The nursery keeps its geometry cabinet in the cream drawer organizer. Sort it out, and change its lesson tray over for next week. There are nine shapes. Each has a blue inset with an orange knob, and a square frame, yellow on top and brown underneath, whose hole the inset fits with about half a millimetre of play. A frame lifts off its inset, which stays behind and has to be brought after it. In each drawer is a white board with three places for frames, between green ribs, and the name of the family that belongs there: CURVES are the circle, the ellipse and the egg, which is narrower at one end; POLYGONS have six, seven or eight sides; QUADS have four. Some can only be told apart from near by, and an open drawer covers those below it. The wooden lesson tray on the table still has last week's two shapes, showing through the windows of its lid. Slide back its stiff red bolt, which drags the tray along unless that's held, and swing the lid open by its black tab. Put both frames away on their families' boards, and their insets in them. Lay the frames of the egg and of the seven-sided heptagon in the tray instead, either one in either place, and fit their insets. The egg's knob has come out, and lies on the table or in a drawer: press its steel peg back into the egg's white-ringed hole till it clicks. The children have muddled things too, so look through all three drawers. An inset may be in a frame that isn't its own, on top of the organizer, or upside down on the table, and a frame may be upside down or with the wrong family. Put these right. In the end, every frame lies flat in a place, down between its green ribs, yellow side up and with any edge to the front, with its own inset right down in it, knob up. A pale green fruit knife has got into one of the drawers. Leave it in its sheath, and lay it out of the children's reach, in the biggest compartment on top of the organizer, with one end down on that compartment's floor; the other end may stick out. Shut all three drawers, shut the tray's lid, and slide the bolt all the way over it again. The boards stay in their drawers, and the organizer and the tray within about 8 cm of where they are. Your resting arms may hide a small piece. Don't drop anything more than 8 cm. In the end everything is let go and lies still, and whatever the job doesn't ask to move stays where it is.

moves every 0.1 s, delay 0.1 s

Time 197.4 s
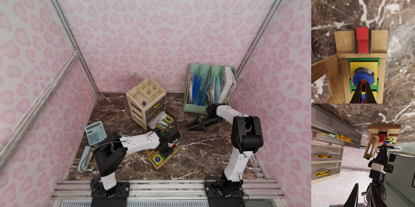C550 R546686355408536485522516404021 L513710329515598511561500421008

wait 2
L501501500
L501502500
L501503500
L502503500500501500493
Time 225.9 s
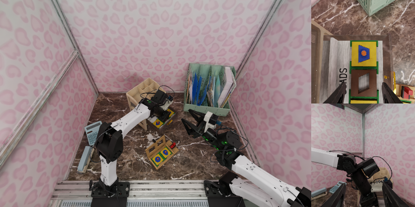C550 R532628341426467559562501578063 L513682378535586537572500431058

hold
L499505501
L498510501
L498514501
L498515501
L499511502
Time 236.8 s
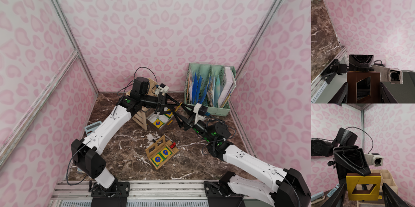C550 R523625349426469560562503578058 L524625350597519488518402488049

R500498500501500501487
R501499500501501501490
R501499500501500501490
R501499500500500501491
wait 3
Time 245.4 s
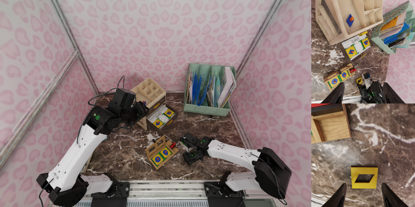C550 R549713320494599511587500549061 L484633348541571558576439522062

R501464519508505505500
R500459525511506508500
R500459527512507508500
R501458528513507509500
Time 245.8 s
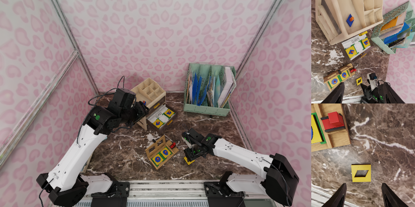C550 R549703324490598518589501545061 L484633348541571558576439522062

R502458528514507509500
R503461526513506508500
R503459526514506509500 L512507499500506503500
R504456527515506509500 L523515497499511507500
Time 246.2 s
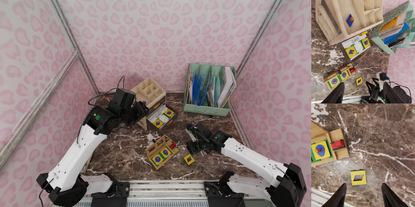C550 R550694330484594529592503539061 L484633348541571558576439522062

R504458526515505509500 L529519497499514508500
R504454526516505509500 L532524497499516510500
R505452525516505510500 L531525496500516510500
R504452525516504510500 L529525495501516510500
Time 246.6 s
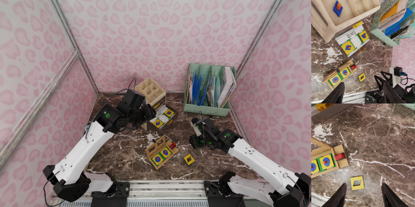C550 R553682337479588543595507532061 L493637346544574551582444511062

R504449525517504510500 L529528494501516511500
R503447525518504511500 L529528494501516511500
R502448524518504511500 L528527494502515511500
R501445525519504512500 L527529495502515511500
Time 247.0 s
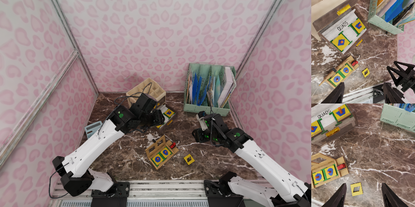C550 R556671342477580555596510526061 L503644343546578543587451497062

R500442525519503512500 L526531495502515512500
R500442526519503513500 L525531496503515512500
R500439526520503513500 L526533495503515512500
R500438525520503513500 L526534495503516512500
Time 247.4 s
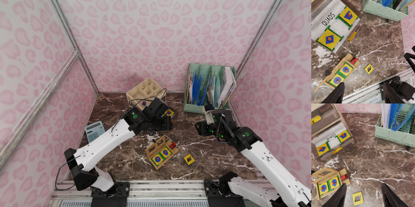C550 R559659348475571566597514521061 L513652341545581536589459482062

R499438524520503513500 L525533495503515512500
R501436523521503513500 L524534496504516512500
R502436522521503513500 L524534495504516512500
R503436521520504513500 L523534495504516511500
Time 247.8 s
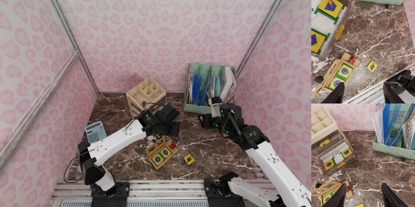C550 R561646353474559576596519518061 L522661338543585531588468467062

R500447516517502511500 L524537493504516511500
R497461512513500509500 L524538492504517511500
R496474509509499506500 L522536492504516511500
R496479507507499505500 L522538491504516511500
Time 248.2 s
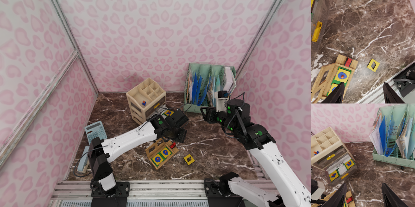C550 R562637356473550583596523517061 L531671335540588526584476451062

R497479507507499505500 L521538490505517511500
R497479507508499505500 L520535490505516510500
R497480506507499504500 L520536489505517510500
R497485504505499503500 L520537488505517510500
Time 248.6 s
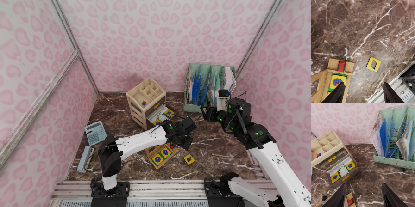C550 R562635357472547584595525518061 L538682331537590521576484437062

R498490502503499501500 L518535489504516509500
R499497501 L518536487504516509500
R500502500 L518535487505516508500
R501503500 L519536485505517508500
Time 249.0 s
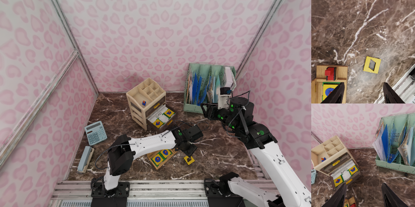C550 R561631358470542586594526520061 L543692327533593518567490427062

R501503500 L514525490504512506500
R501503499 L510523493504510505500
R500503499 L508521496504508504500
R500503499 L507522496504508504500
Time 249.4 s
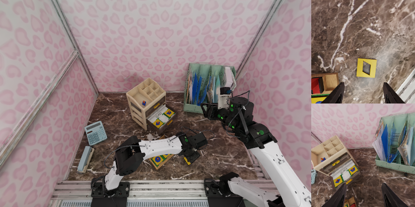C550 R561631358470542586594526520061 L549701322530594515556495417062

R500503499 L505525493503507504500
R500503499 L502522494502506505500
R500503499 L498520497502503504500
R500503499 L495521499501502505500
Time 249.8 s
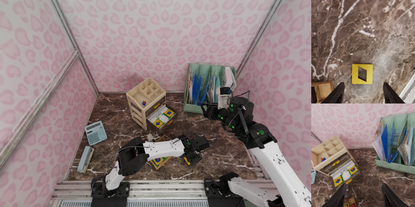C550 R561631358470542586594526520061 L552705320532594515551497414062

R500502499 L494521499501501505500
R500503499 L493522499501501505500
R500503499 L493523498501501505500
R501502499 L493523498500501505500
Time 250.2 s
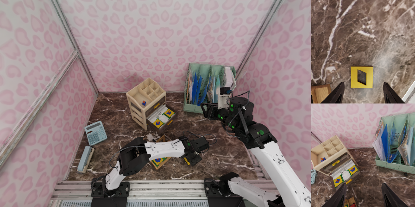C550 R561631358470542586594526520061 L552708320532593516550497413062

R500502499 L493521499500501505500
L493518498500501505500
L492515498500501505500
L492513498500500505500
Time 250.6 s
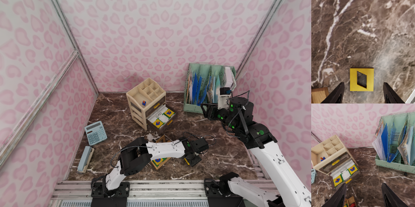C550 R561632358470543585595526520061 L552710320532593516550498413062

L492514498500500505500
L491514498500500505500
L492512498500500505500
L494508499501501503500
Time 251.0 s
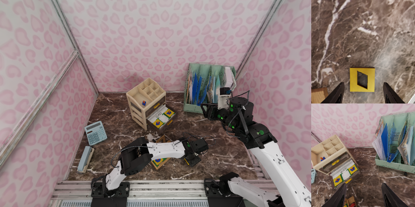C550 R561632358470543585595526520061 L551712320530594515550498413062

L497503499
hold
L501498500
L501497501
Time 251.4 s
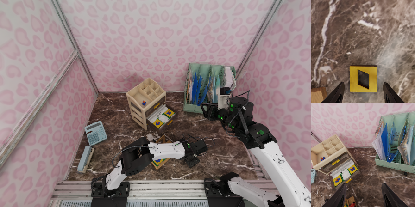C550 R561632358470543585595526520061 L550714320528595516549500413062

L501497501
L501497500
L501497500
L501497501
L501497501
L501497500
L501497500
L501497500
L501497501
L501497500
L501497500
L501497500
L501497501
L501497500
L501502502499499500500
L500507504
L500507504
L501511502
L499514501
L498516501
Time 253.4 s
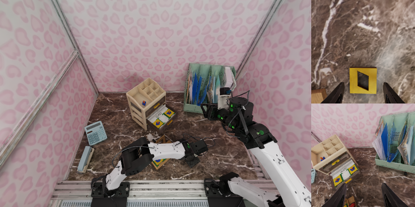C550 R561632358470543585595526520061 L551714320529594516549500413062

L496519500
L496521500498499502500
L496522500498499503500
L496522500498499503500
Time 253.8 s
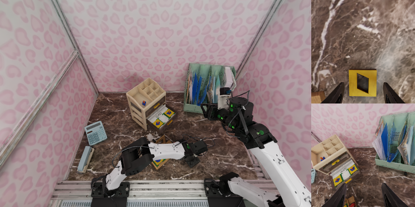C550 R561632358470543585595526520061 L551715320530594517549500413062

L496521500498499503500
L495522500498499503500
L494521500497499504500
L494520499497499504500
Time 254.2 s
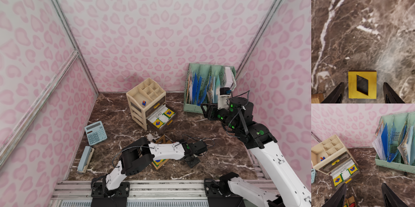C550 R561632358470543585595526520061 L552715320531593517549500413062

L494518499497500504500
L494518500497499504500
L494516500498499504500
L495513500498500503500
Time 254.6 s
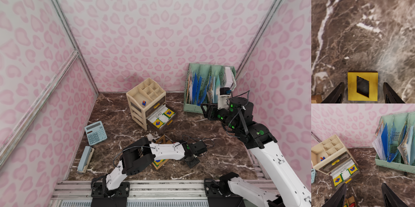C550 R561632358470543585595526520061 L551717320530594517549500413062

L496512499498500503500
L496511499498500502500
L497507499
L498503499
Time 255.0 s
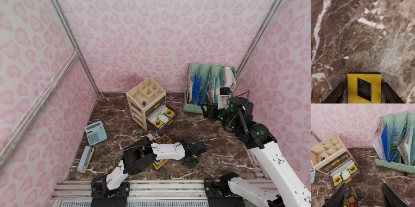C550 R561632358470543585595526520061 L550720321528595516549500413062

hold
hold
L501499500500500500477
L501499500500500500477
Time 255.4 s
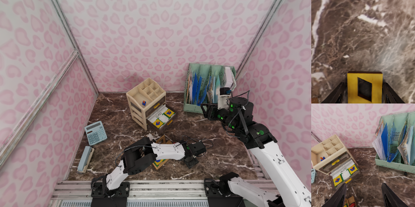C550 R561632358470543585595526520061 L550720321528595516549500413057

L500499500500500500487
L501499500500500500491
L501499500500500500491
L500499500500500500491
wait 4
L500496500
L500493500501500499490
L500485501
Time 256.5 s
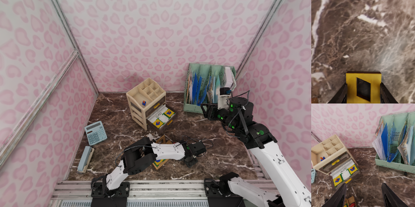C550 R561632358470543585595526520061 L550720320528595516549500413049

L500476501
L498471504
L497467508502499498490
L493460515502497498490
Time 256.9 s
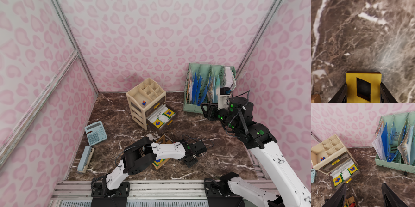C550 R561632358470543585595526520061 L549720320526595515549500413049

L488454521503496498490
L481445528504495498490
L473440531504494499490
L466437529504494500490
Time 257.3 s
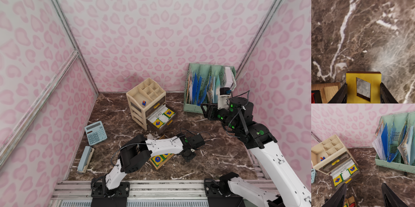C550 R561632358470543585595526520061 L545711327524596516554501416049

L461437527503493500490
L461438522502493500490
L463440519502494500490
L470440522501494499490
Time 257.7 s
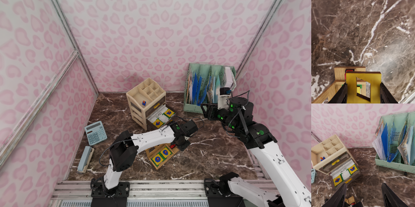C550 R561632358470543585595526520061 L535695337523595519562501421049

L475441526500495498490
L477445535500495498490
L477453541499496498490
L477472539498498501490
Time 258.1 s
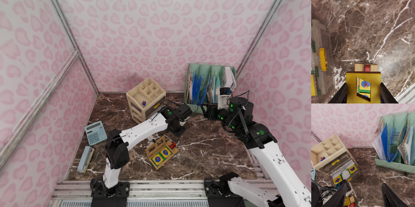C550 R561632358470543585595526520061 L529676349526594524568500427049

L477489534496499503490
L477496529496501504490
L477497528497501503490
L476496530
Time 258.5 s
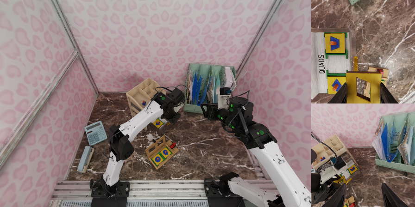C550 R561632358470543585595526520061 L522671364524594524572499431049

L476497529500501501490
L478504526
L482509522500502501490
L488510516
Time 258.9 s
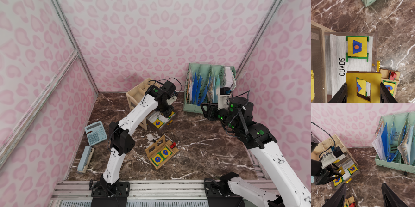C550 R561632358470543585595526520061 L515670374523594525574500432049

L495514510
L501517505
L503517502
L504506503503501498490
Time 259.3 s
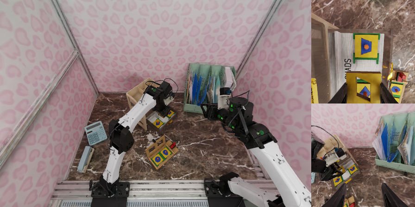C550 R561632358470543585595526520061 L511677377520596521573500432049

L505498504505501496490
L504494504505501496490
L503494502505501496490
L503491501505501496490
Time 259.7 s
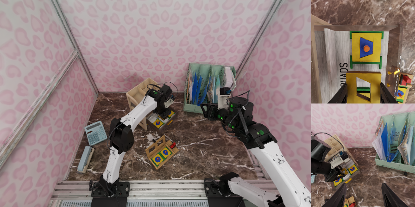C550 R561632358470543585595526520061 L511683378519596520573500432049

L502491501505501496490
L503488501505501496490
L503484501505501496490
L502482501505501496490
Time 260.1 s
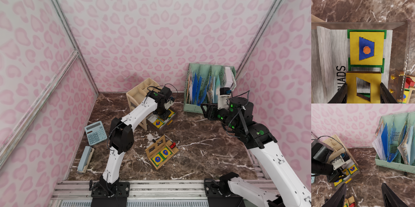C550 R561632358470543585595526520061 L511686378519596520573500432049

L502481500505501496490
L502481500505501496490
L501482499504501496490
L501482499504501497490
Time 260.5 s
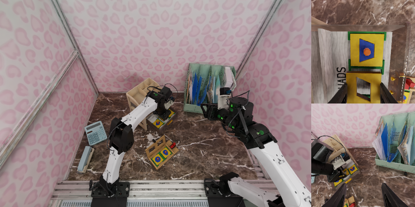C550 R561632358470543585595526520061 L512686378520596521573500431049

L501484499504501497490
L501489500503500498490
L501497500
L501502500
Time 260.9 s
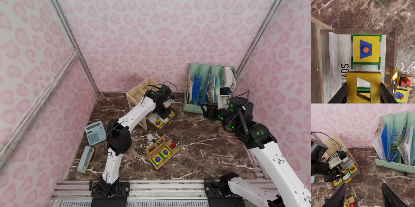C550 R561632358470543585595526520061 L512681378523594525573500431049

L501504500
L500504500
L500504500
L500504500
L500504500
L500504500
L500503500
L500503500
L500503501
L500503501
L500503501
L500503501
L500502501
L500502500
L500502500
hold
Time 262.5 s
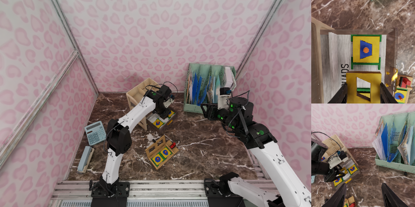C550 R561632358470543585595526520061 L512681378523594525573500431049

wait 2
L501505499
L502509499
L501510499
L501507499
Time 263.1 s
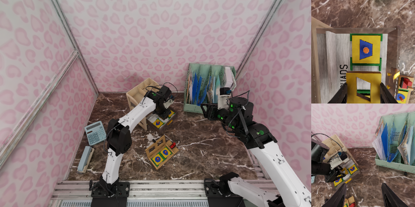C550 R561632358470543585595526520061 L511683378522595524573500431049

L502505500501500500490
L502505499
L502504499
L502504498
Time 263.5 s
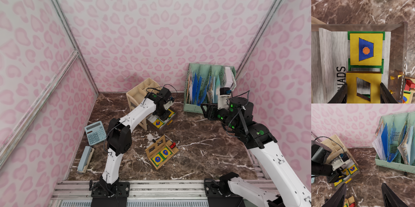C550 R561632358470543585595526520061 L511687378522595523573500431049

L502500499
L502498500
L502496500
L501496499
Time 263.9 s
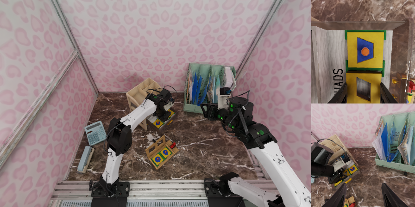C550 R561632358470543585595526520061 L512689378522595523572500431049

L500496498
L500496498
L500496498
L500495499
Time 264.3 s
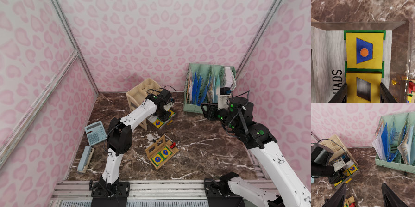C550 R561632358470543585595526520061 L512689378522595523572500431049

L500494499
L501493500
L500493500
L500493500
L500493500
L500494500
L500496500
